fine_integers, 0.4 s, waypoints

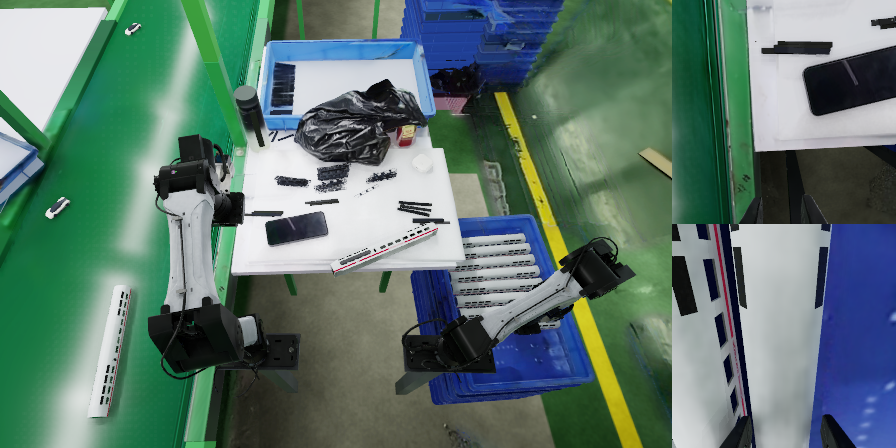R 139 -512 -252, 0 1 -100, -100 -7 0, 42. L 243 272 214, 29 0 -96, 0 -100 0, 24. Camera -172 25 921, 49 2 -87, 1 -100 -1
13869,-51222,-25170,-22977,21316,192,4219,24274,27208,21427,-31066,17,-4534,2403

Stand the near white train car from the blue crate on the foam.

13866,-51022,-25770,-22979,21321,80,4352,24271,27244,21361,-31031,-32,-4618,2388
